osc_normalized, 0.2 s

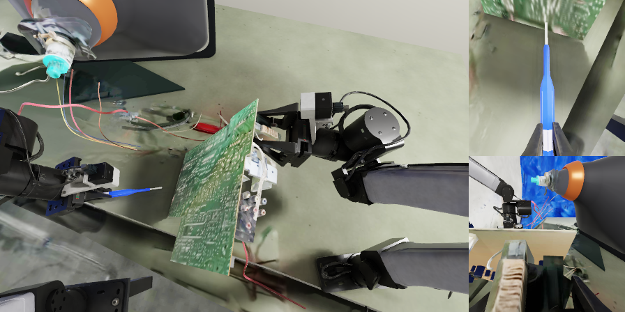R 273 -89 198, 26 96 7, 96 -26 1, 59. L 214 248 66, 3 -50 -87, -100 -5 -1, 11. Camera 58 2 549, 42 -9 -90, -11 -99 5

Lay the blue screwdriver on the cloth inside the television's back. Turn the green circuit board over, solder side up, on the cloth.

[-0.002, 0.002, -0.001, -0.003, -0.005, 0.002, 0.60, -0.001, 0.002, -0.002, 0.002, 0.006, -0.006, 1.00]
